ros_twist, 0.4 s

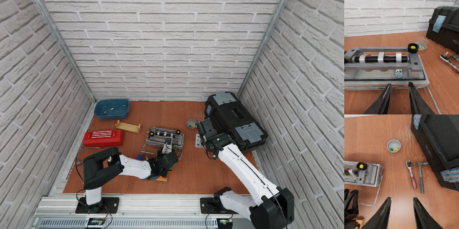R 278 -228 188, 57 -5 -82, -9 -100 0, 41. L 292 -50 90, 91 -20 -37, -22 -98 -2, 27. Camera -123 -59 886, 64 0 -77, 0 -100 1

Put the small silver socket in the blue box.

right_twist: {linear: {x: 0.000, y: 0.000, z: 0.000}, angular: {x: 0.00, y: 0.00, z: 0.00}}
right_gripper: {position: 0.041}
left_twist: {linear: {x: 0.000, y: -0.001, z: 0.001}, angular: {x: 0.00, y: 0.00, z: 0.00}}
left_gripper: {position: 0.026}
